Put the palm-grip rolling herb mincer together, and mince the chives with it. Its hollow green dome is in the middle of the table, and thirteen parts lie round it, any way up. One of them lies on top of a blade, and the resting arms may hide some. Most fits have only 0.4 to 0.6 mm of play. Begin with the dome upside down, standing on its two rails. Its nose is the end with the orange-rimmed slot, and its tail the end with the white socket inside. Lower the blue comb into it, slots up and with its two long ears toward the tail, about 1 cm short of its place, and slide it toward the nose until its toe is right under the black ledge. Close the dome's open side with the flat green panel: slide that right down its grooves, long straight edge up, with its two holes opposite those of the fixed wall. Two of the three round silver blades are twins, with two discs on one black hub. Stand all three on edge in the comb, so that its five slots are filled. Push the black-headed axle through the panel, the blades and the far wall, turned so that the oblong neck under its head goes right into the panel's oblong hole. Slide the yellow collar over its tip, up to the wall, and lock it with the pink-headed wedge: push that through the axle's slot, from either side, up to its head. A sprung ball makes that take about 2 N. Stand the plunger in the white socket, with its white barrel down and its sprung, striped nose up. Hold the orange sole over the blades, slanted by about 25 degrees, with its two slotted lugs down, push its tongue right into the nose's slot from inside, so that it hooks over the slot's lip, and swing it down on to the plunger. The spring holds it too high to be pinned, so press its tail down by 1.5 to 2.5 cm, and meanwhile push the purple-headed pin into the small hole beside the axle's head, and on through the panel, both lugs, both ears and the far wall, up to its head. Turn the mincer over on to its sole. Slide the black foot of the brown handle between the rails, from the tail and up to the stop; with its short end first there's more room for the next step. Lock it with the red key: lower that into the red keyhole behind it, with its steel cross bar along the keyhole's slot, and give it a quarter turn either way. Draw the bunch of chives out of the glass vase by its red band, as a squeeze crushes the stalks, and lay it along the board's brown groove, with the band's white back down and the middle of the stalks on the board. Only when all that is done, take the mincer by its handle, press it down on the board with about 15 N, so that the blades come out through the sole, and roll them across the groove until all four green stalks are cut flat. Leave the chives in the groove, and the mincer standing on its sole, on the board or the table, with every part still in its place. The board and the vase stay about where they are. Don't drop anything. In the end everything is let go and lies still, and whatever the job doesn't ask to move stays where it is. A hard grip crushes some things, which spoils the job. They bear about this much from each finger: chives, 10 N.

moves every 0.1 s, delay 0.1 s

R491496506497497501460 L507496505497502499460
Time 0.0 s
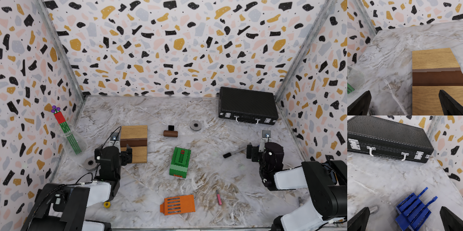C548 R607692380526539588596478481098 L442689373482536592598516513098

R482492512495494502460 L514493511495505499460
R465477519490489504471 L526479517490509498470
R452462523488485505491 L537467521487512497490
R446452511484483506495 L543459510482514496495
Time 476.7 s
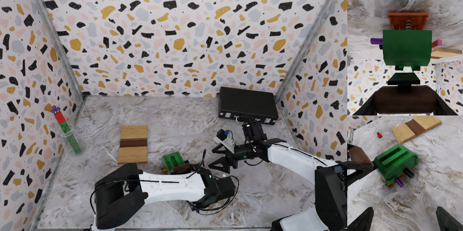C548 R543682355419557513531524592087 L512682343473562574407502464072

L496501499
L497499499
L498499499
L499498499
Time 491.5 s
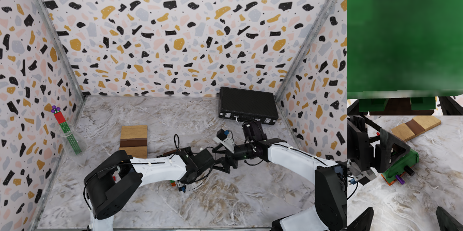C548 R543682355419557513531524592087 L502688362470562573407498464096

hold
hold
hold
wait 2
L503492492
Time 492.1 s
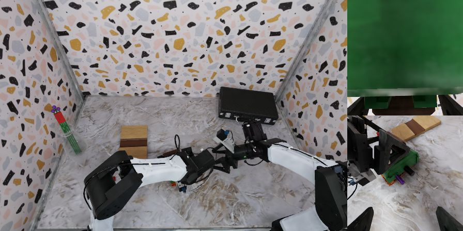C548 R543682355419557513531524592087 L503688362471562573407499464096

L508486482
L512478473
L514470468
L510454469
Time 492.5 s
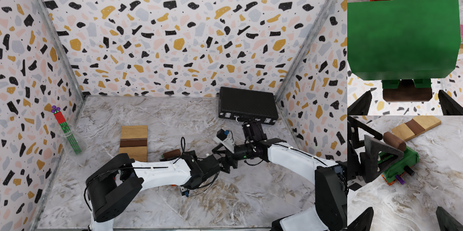C548 R543682355419557513531524592087 L507685357473561574406498466096

L506441470500497500500
L485438484496491500500
L463441497491486501500
L440468508485481501500
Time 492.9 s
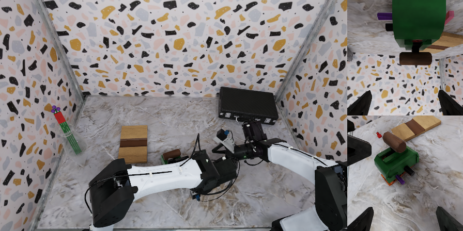C548 R543682355419557513531524592087 L512667350473562573407502464096

L427491514480477499500
L425507510477476496500
L431514505476477492500
L437516498476478488500
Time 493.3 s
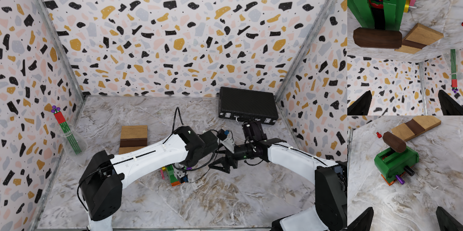C548 R543682355419557513531524592087 L492665357458572556418496443096

L439515493476478486500
L442514488478478483500
L444513484478478481500
L448512479480477478500
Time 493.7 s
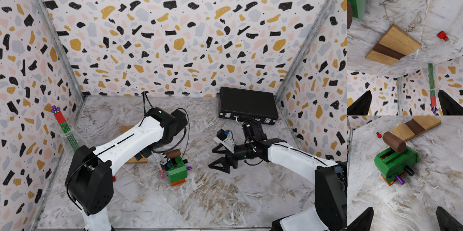C548 R543682355419557513531524592087 L468670360457587525439492421096

L452510476481477476500
L457508472484476473500
L462507470486476471500
L467503469489475469500
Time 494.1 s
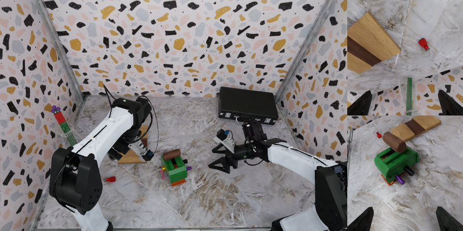C548 R543682355419557513531524592087 L451674357469595504460491409096

L472501469492474467500
L477497469496474465500
L481495469499473464500
L487491473503474465500
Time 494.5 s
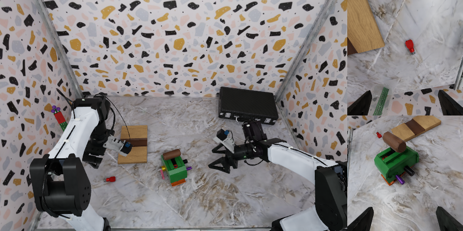C548 R543682355419557513531524592087 L433675349500600493494493400096

L492488477506475466500
L502506485508480471500
L508523492509484475500
L518540499507492482500
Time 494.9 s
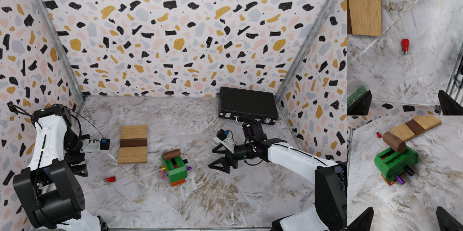C548 R543682355419557513531524592087 L426677343522597499518495402096

L520546508509497488500
L518539512509499492500
L515533512509498494500
L511515514509498495500
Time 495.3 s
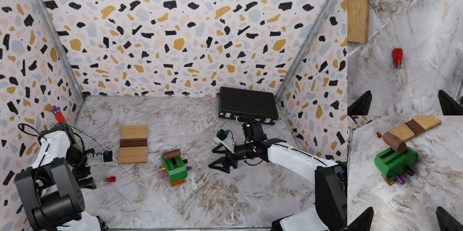C548 R543682355419557513531524592087 L430693339531595500521493402096

L510505512507498495500
L508497511506498495500
L510496507504499494500
L511496504503499493500
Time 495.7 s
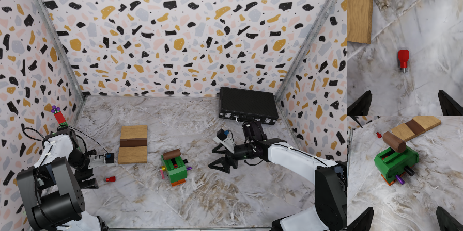C548 R543682355419557513531524592087 L430697342530595504521498402096

L511495503503499493500
L510496502502499494500
L508497501501499496500
L505498500
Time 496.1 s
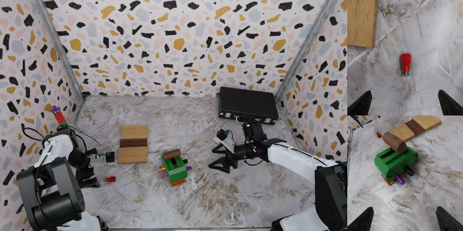C548 R543682355419557513531524592087 L431696343533594507522499402096

L503498499
L501499498
L500499498
L500499498
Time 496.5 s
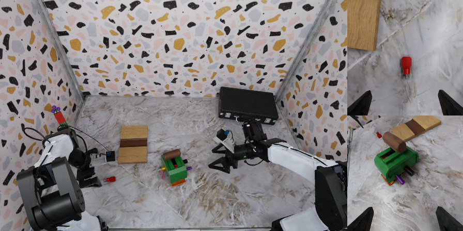C548 R543682355419557513531524592087 L432696343535593507523499403096

L500499498
hold
hold
hold
hold
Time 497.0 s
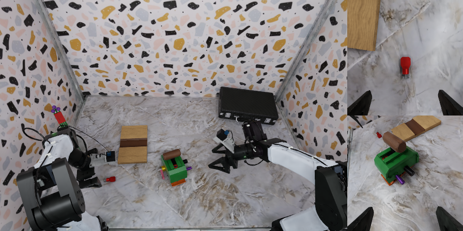C548 R543682355419557513531524592087 L433695343535593507523499403096

L500505499500501500460
L500509499500501500460
L501513500501501501460
L500515504502502501478
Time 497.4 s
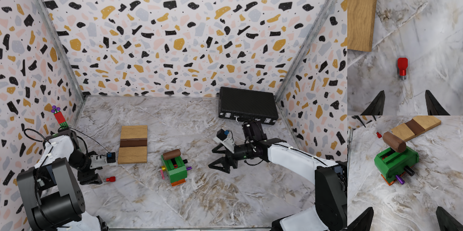C548 R543682355419557513531524592087 L433697341536593505523497403048

L500515506503502502488
L499515507503502502500
L499517507502501502500
L498518507
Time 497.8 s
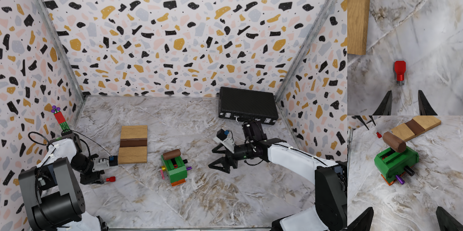C548 R543682355419557513531524592087 L435701341536593506521498402037

L499519507
L499519506
L499517506
L499514507
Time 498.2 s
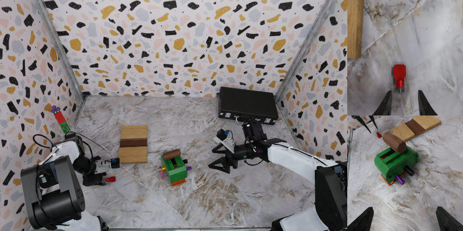C548 R543682355419557513531524592087 L436705341535593506520499402037

L499514507
L499514506
L500515505
L499513505
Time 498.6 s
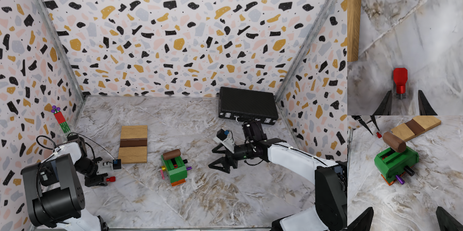C548 R543682355419557513531524592087 L436708342535593506521499402037

L499510505
L497507505
L497506504
L498506503
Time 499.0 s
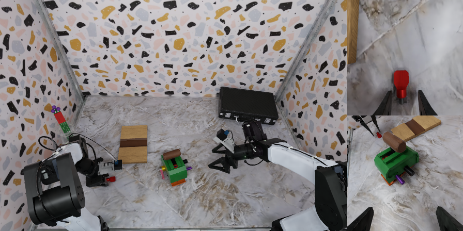C548 R543682355419557513531524592087 L437709342535594507521500402037

L498506503
L498505502
L498503501
hold
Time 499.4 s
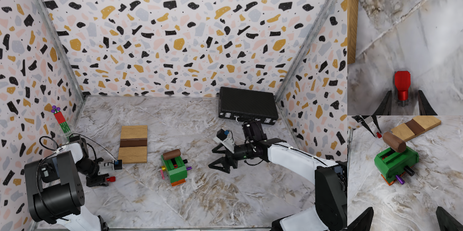C548 R543682355419557513531524592087 L436710343535594507521499402037

hold
hold
hold
L500500499500501500463
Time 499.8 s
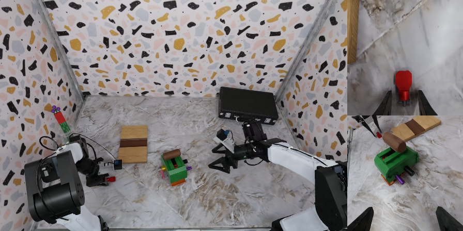C548 R543682355419557513531524592087 L436710343534594507521500402037

L500500499500501500463
L500500499500501500485
L500500499500500500486
L500500499500500500486
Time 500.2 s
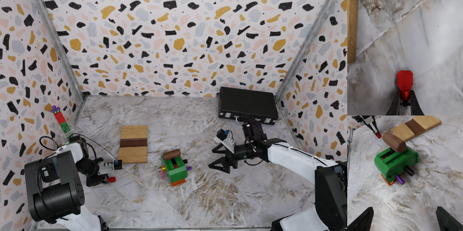C548 R543682355419557513531524592087 L436710343534594507521500402014

L500500500500500500486
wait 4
R500490501500500500460 L500489500
R500479503500500500460 L500477500
R500456504499501500460 L505461509502497500490
R499439503497501501480 L509446521505494501490
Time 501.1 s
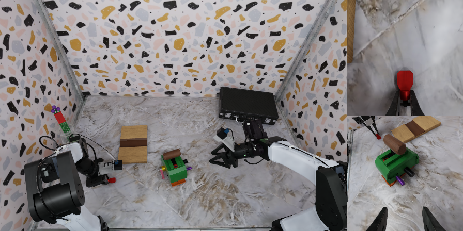C548 R543679356419557513531524592043 L436709342535594505521498402014

R497436501487504500490 L522445537508488499490
R496443497477506500500 L534451543508483497490
R494468498463509499500 L545457544508479492490
R492491502453512498500 L550455546509476488490
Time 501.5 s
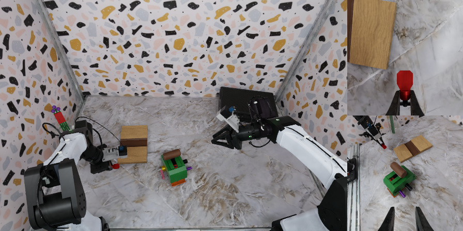C548 R541652362418555515535528589029 L445695353532594514528504404014

R490509504446514497500 L555451547511475485490
R488511504445515496500 L559448548513476482490
R487508503446516496500 L564450543512477479490
R486505503448517496500 L567452540511478476490
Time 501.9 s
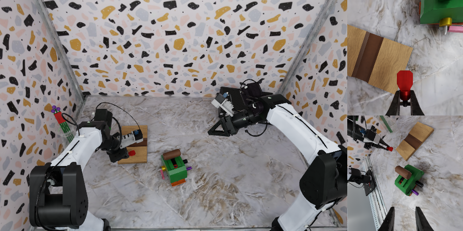C548 R538653367421561502547559566029 L460687362538590523544505410014

R487507501449517495500 L571453535510480473490
R487509500449517494500 L574453532509482471490
R490510497456514494500 L576454525508484469490
R492510494463511495500 L577456519506486467490
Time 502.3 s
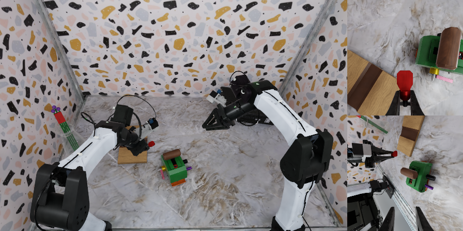C548 R534654372422562489557577529029 L481681367549581532558497419014

R496508490474507496500 L577460510503489466490
R497505491483504498500 L577461503500491465490
R497504492489501499500 L574459497498493465490
R497504494492500500500 L572458493497494465490
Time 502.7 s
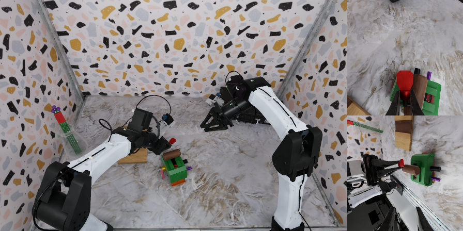C548 R534655371424562482562578507029 L507676366567566535562476426014

R497504496493500500500 L558460493498496470490
R497506496493500501500 L546462495499497474490
R497506497495500500500 L529466502501497481490
R498504498497500500500 L518470506503498486490
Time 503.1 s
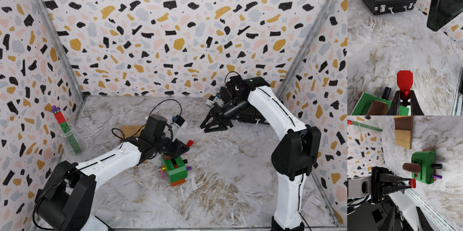C548 R533655371424561480562578504029 L520673361577555533559460430014

R499502498 L511474508505499490490
L509478506505500492490
L509479505506501493490
R501502500 L508480505506501493490
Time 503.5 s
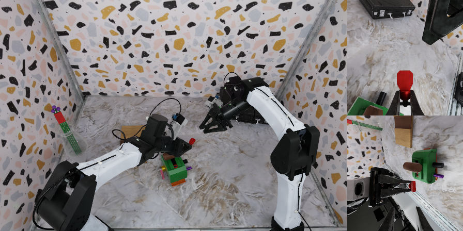C548 R533655370423561479562579503029 L521671362579551534558456432014

R501502500 L507482504506501494490
R501502500 L505485503505501496490
L503489502503501498490
L502493501
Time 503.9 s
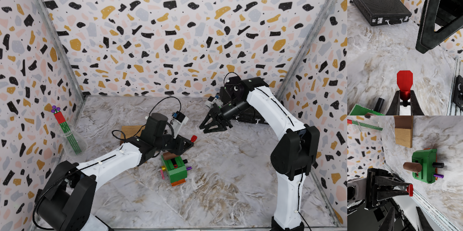C548 R533655370423561479562579503029 L523668363581547535556456430014

L501494501
L501494501
L500494501
L500494501
L500495501
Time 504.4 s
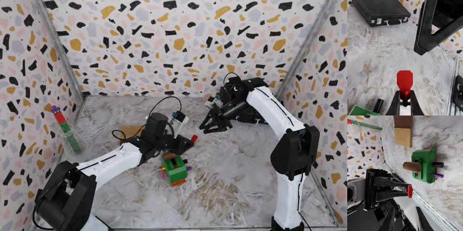C548 R533656370423561479562579503029 L523667363581546535555456430014

L500497501
hold
hold
L499502499
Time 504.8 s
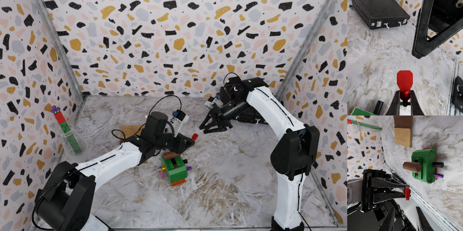C548 R533656370423561479562579503029 L523666363582545536555456429014

L499502499
L499502499
L499502499
hold
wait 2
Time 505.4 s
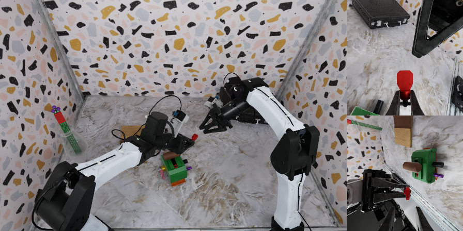C548 R533656370423561479562579502029 L523666363582545536555456429014

R500502500499499500500
R500504499498499499500
R499505499
R497503499498499499500
R494504498
R490506496
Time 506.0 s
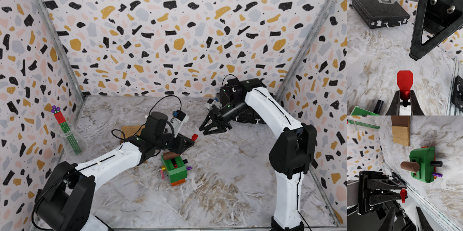C548 R533658370424561477563578500029 L523666363582546536555456429014

R490504497
R490503498
R491500500503501501500
R491500500503501501500
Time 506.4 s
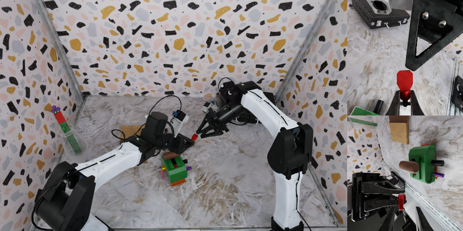C548 R530662369425561474563577499029 L523666363582545536555456429014

R492497499503501501500
R492493500505501501500
R492492499505501501500
R492492499505501501500
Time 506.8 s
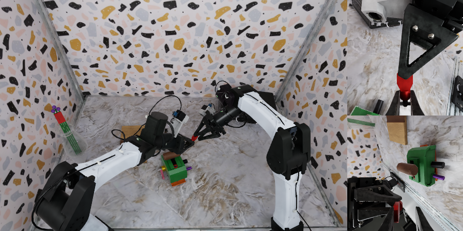C548 R528665368425561473564577498029 L523666363582546535555456429014

R494490499505501501500
R497487500505501501500
R499485500505501501500
R500485500505501501500
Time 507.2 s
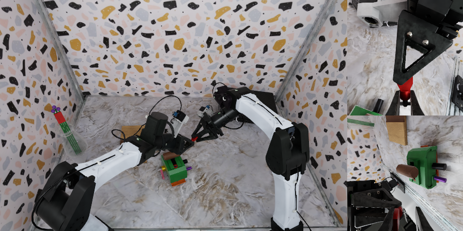C548 R526667368425561473563577497029 L523666363581546535555456429014

R500485500506501501500
R500485499506500501500
R500486499505500501500
R500491500503500500500
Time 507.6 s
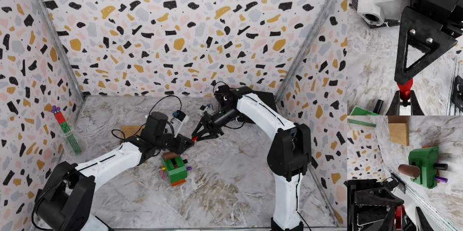C548 R526664368424560475563578499029 L523666363582546535555456429014

R499497501
hold
hold
R500499502
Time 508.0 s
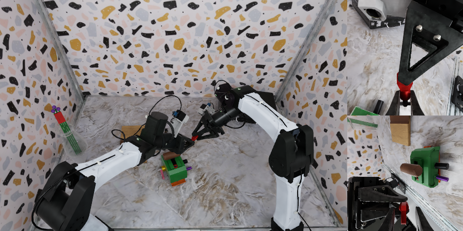C548 R526663367424561476563578500029 L523666363582545536555456429014

hold
hold
R500502500
R501503500
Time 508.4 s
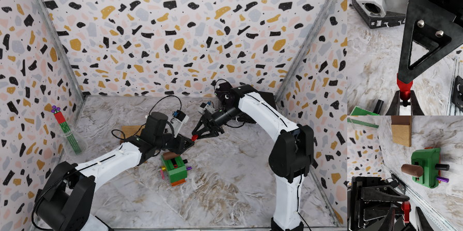C548 R526662368424561477563578501029 L523666363582546536555456429014

R500503500
R500503500
R500503500499500500471
R500503500500500500471
R500503500500500500490
hold
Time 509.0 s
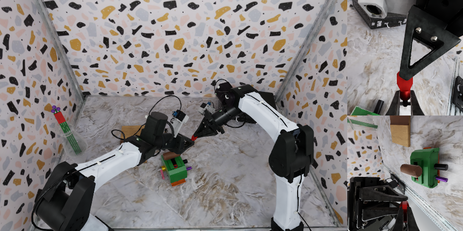C548 R526662368425562477563577501005 L523666363582545536555457429014

hold
hold
hold
hold
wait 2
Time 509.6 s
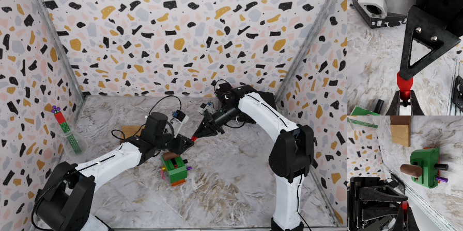C548 R526663368425561477563578501005 L523666363581546536556456429014

hold
L501499500500500499526
L501499501500500499526
L501499501500500499521
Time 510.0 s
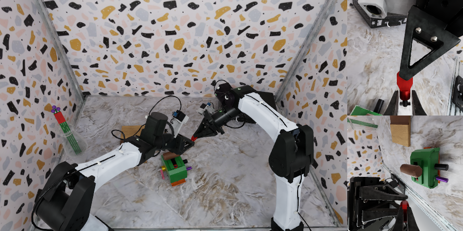C548 R526663368424561477563578501005 L523666363581546536556456429028

hold
hold
hold
hold
